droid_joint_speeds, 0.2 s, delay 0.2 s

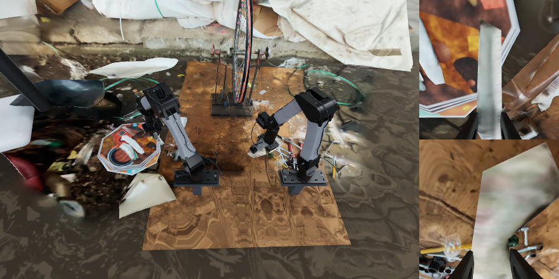R joints 31 102 39 -24 1 -91, 210 -120 83, 4 1 -100, 85 53 4, 41. L joints 39 124 78 -39 1 6, 307 502 99, 5 3 -100, 54 -84 0, 27. Camera -496 191 1057, 62 0 -78, 0 -100 0

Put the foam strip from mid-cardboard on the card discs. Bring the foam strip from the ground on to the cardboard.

[0.40, 0.30, 0.42, -0.14, -0.01, -0.03, 0.61, 0.13, 0.30, 0.48, -0.17, -0.02, -0.03, 0.76]
